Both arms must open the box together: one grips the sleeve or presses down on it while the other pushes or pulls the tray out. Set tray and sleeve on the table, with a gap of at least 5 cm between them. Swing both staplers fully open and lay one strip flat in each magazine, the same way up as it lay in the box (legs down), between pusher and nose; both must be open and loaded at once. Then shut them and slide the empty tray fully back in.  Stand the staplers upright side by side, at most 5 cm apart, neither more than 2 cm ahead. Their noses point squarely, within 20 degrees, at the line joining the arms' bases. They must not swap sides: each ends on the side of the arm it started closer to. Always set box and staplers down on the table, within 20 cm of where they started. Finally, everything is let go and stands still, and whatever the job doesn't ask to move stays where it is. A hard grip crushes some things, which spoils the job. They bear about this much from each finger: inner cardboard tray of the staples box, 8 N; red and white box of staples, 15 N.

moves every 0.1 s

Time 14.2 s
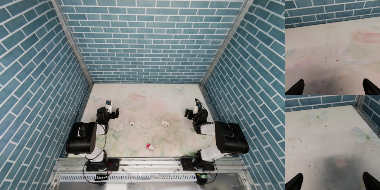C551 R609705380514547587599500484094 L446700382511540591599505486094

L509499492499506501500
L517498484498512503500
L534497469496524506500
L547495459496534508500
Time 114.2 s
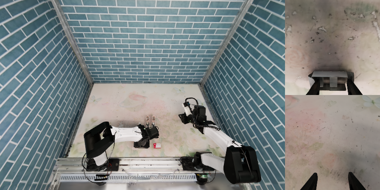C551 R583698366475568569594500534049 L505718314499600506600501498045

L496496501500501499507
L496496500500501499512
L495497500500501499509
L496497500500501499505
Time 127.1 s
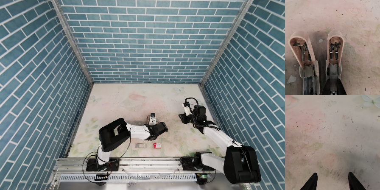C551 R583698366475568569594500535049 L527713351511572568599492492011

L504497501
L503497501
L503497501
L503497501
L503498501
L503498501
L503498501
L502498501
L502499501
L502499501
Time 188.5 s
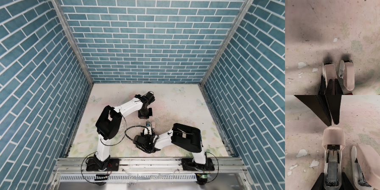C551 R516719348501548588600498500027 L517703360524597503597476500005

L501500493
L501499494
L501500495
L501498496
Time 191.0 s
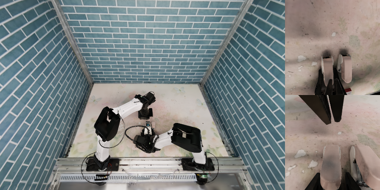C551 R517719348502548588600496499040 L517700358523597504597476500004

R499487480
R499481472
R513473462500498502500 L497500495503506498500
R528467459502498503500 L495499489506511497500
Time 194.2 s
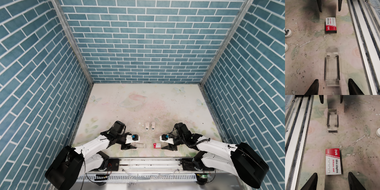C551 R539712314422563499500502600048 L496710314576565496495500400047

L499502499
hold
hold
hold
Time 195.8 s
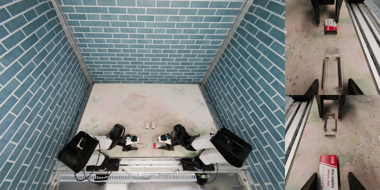C551 R535717316416554500499499600048 L499717314584553495495498400047

R503508494 L507502502
R504508494497501498500 L506502502
R505507493497501498500 L504500504
R505506493498501498500 L503499504
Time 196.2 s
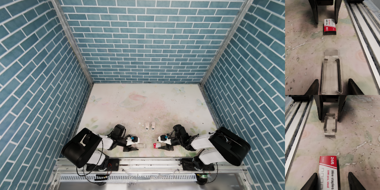C551 R534717316415553500499499600048 L500718313585553494494498400047

R505506493498501498495 L502498504501499500495
R505506493497501498495 L502499503501499500495
R504505496498501498495 L502500502500499501495
R502503499499501499495 L501500502500499501495
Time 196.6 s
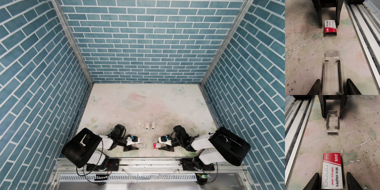C551 R535719314416554498499501600042 L500717313585552494494499400041

R501502500500501499495 L501500503500499501495
R501502500500501499495 L500500503501499501495
R500501501500501500495 L500500503501499500495
R500500501501501500495 L501499503501499500495
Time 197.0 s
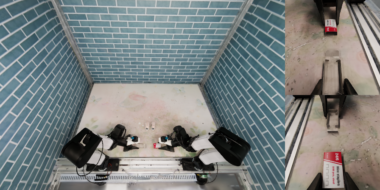C551 R536719314416555499499502600035 L500718314585553495495498400034

R500500501501500500495 L501499502501500500495
L501499501501500500495
hold
hold
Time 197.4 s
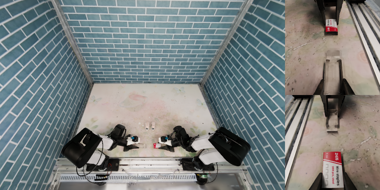C551 R536719314416555499500501600032 L500718314585553495495499400028

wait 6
L500496501
L500493501
L507488500500502504500
L513486498499503509500
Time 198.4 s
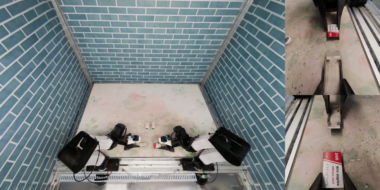C551 R536719314416555499499501600031 L503713315585553496493503400028

L518490496498504513500
L515499496496502515500
L509509495494500516500
L502513496494498513500
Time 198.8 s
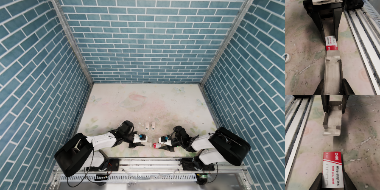C551 R536719314416555499499501600031 L510708315580559492487505401028

L500512497495498511500
L501510498496499509500
L504506499497500508500
L505505500498500508500
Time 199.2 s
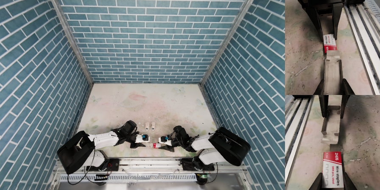C551 R536719314416555499499500600031 L512710314575565490486502401028

L503505500498499507500
L502507499498499507500
L502507499498500507500
L501507499498500506500
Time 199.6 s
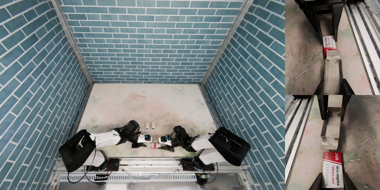C551 R536719314416555499499501600031 L514710314572568490485502401028

L500506500498499504500
L497506499498499503500
L497506499498499503500
L497506498498500503500
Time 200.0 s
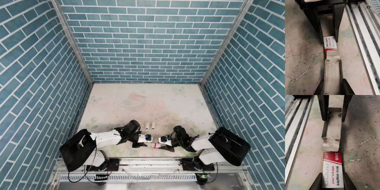C551 R536719314416555499499501600031 L514710314572569490485502401028

L497506498498500503500
L498505499498500502500
L499502500
hold
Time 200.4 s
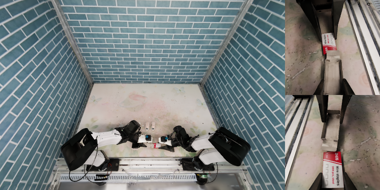C551 R536719314416555499499501600031 L514711314570570489485499401028

hold
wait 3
L503499499
L505499499500501500500
L507500500
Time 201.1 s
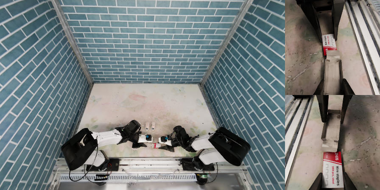C551 R536719314416555499499501600031 L515711314570570489485499401028

L507502500
L505505500
L504506501
L504505502
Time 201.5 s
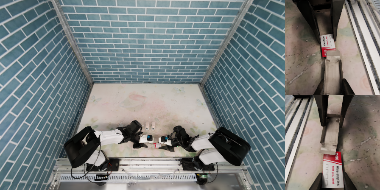C551 R536719314416555499499501600031 L516712314569571487484498401028

L503506502
L502507501
L502508500
L501509499
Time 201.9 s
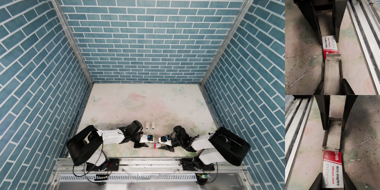C551 R536719314416555499499501600031 L517713314570570488484499401028

L500510498
L499510498
L498510498
L498509498
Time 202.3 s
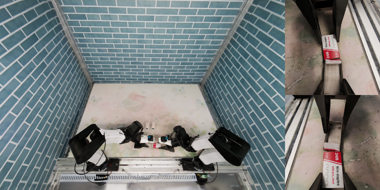C551 R536719314416555499499501600031 L517715315570570488484499401028

L498508498
L498506498
L498505498
L498504498
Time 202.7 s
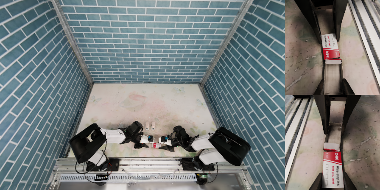C551 R536719314416555499499501600031 L517716315570570488484499401028

L498504498
L498504498
L498503498
L499503499
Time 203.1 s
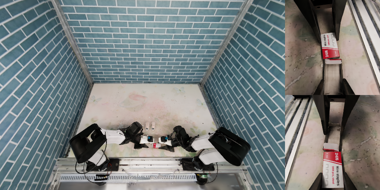C551 R536719314416555499499501600031 L517716314570570489485500401028

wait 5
L500500499
L501499499499501500500
L502499500
L503499500
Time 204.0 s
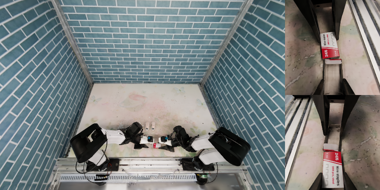C551 R536719314416555499499501600031 L517717314570570489485499401028

L503499500
L503498501
L503496501
L504495502
L504493503
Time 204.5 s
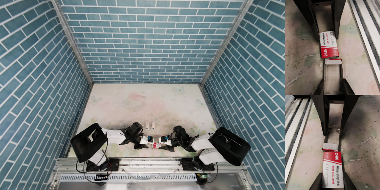C551 R536719314416555499499501600031 L517717314570571488485499401028

L504492504
L503493504
L502493504
L502494504
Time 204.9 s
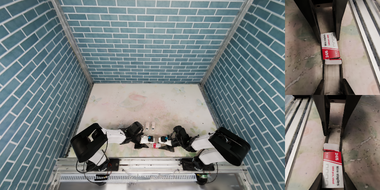C551 R536719314416555499499501600031 L517717314569571488485498401028

L503494504
L503494504
L503494503
L503494503
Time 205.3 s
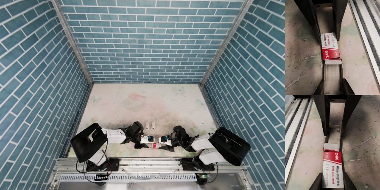C551 R536719314416555499499501600031 L517717314569571488485498401028

L503494504
L503494503
L502495502
L502497500
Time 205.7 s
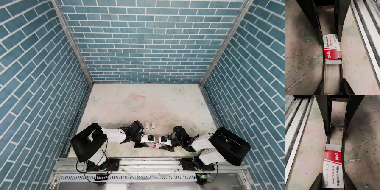C551 R536719314416555499499501600031 L518716315569571488484498401028

L501498500
L501498500
hold
hold
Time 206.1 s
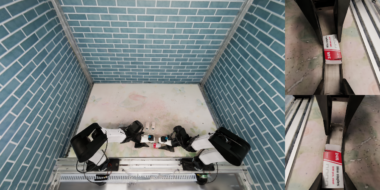C551 R536719314416555499499501600031 L518716315570570487484498401028

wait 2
L502499500
L503499500
L504500499500498497500
L505501499500496494500
L505502498500494492500
L505503499500493490500
L506503498500492490500
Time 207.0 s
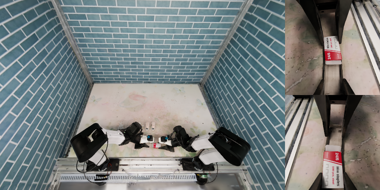C551 R536719314416555499499501600031 L518716315575566490488499401028

L507502498500492490500
L507502498500492491500
L506502500500492492500
L506502500500492493500
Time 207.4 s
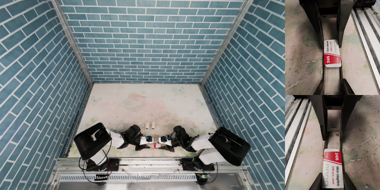C551 R536719314416555499499501600031 L520717314580559494493499400028

L506502500501492493500
L506502500501493494500
L506501501501495495500
L506501501501496497500
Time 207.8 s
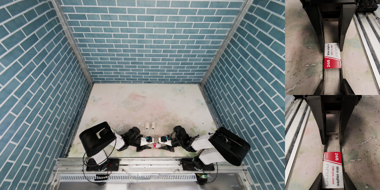C551 R536719314416555499499501600031 L522718313584555496497499400028

L505501500501496498500
L503502500501497499500
L501502500501497499500
hold
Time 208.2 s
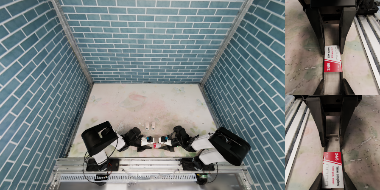C551 R536719314416555499499501600031 L523717313584553497497499400028

L499502500
L499502500
L498502500
L498502501
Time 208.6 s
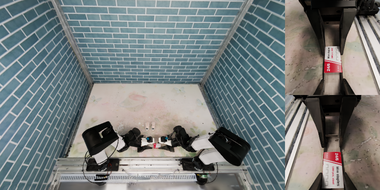C551 R536719314416555499499501600031 L523717313585553499499500400028

L498502501
L499502501
L499502500
L498502500
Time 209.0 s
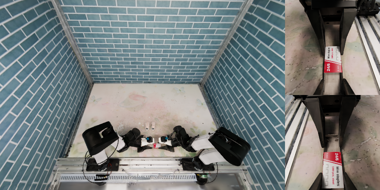C551 R536719314416555499499501600031 L523717313585553499499500400028

L498502500
L498502500
L498502500
L498502500
L499502500
L499502500
L499502499
L499502500
L499502499
L499502500
L499502499
L499502500
L499502499
L499502499
L499502499
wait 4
L499501499499500501511
L499501499500500501511
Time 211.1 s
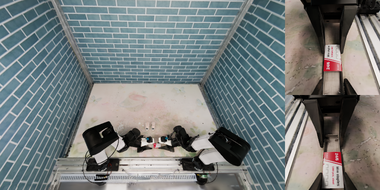C551 R536719314416555499499501600031 L523718313585553499500499400036

L501499500500500500506
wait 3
R500496500 L493498501
R500492500 L486498501
R500489500 L478497500500500499500
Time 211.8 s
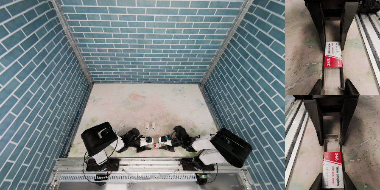C551 R536718314416554499499500600031 L521718314584554501501499400039

R500487500 L474496500
R500489500 L478495498500503497500
R501490498 L484495496500504497500
R501494498497500498500 L493495494500505497500
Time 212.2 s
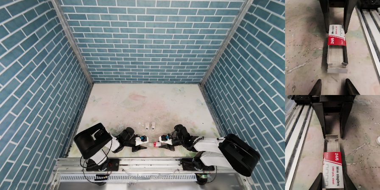C551 R535714315416554500499499600031 L513718315584554502504499400039

R501498498497500498500 L498495494500505497500
L500495495501504497495
L500495496500504497495
L501495496500504497495
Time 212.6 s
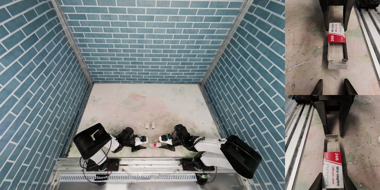C551 R536714314416555499499500600031 L513718314584554501502499400034

R500498501 L501495496500503497495
R500498501 L502495496501503497495
L502495498501502497495
L502495500501501498495
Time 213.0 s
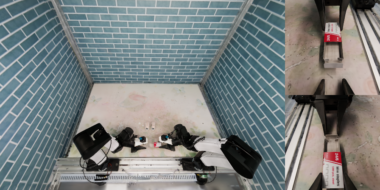C551 R536714314417555498499502600031 L512718313585553499500497400028

L502495502502501498495
R499498500 L502495503502500498495
L502497503501500499495
L502498502501500499495
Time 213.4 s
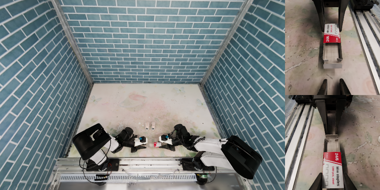C551 R536714314417555499499501600031 L513717313585552498499498400019

L502498502501500499495
L502498502501500499495
L502498502501499499495
L502498502501500499495
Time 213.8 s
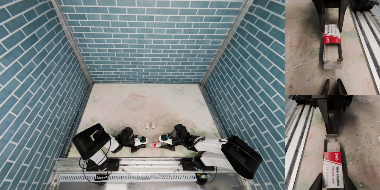C551 R536714314417555499499501600031 L513717313586552499499499400012

L501499502501500500495
L501500501500500500495
hold
hold
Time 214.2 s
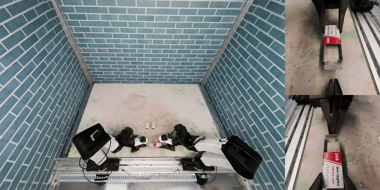C551 R536713314417555499499502600031 L513717313586551499499499400003

hold
hold
hold
L506501500
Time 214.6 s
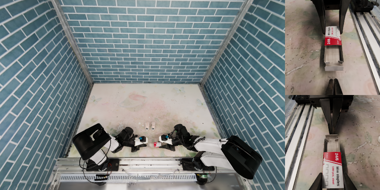C551 R536713314417555499499502600031 L513717314586551499499499400003

L512502500
L512501500
L508499501
L503496502
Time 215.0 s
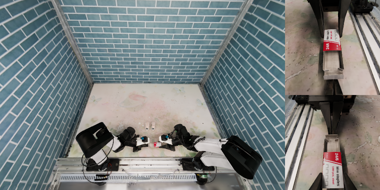C551 R536713314417555499499501600031 L516717313586551497497499400003

L502493502500497501500
L503491501
L503491500
L502495500499498502500
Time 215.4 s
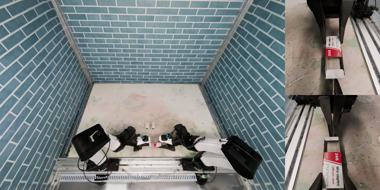C551 R536713314417555499499501600031 L517713314587550499498501400003

L501498500498498503500
L502499499498498503500
L504499499499498502500
L504499499
